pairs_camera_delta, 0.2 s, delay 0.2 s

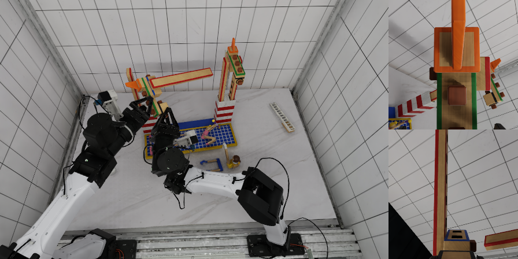R -89 -53 734, 4 -93 37, -49 30 82, 31. L -150 -78 712, 46 -70 55, 49 -32 -81, 64. Camera 933, 0 -55 -83

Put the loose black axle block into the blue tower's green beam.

R: position x=+0 y=+0 z=+0 rotation rx=+0.0 ry=+0.1 rz=+0.0 grip=-31 | L: position x=+5 y=-6 z=+3 rotation rx=+0.1 ry=+0.1 rz=+0.1 grip=+1
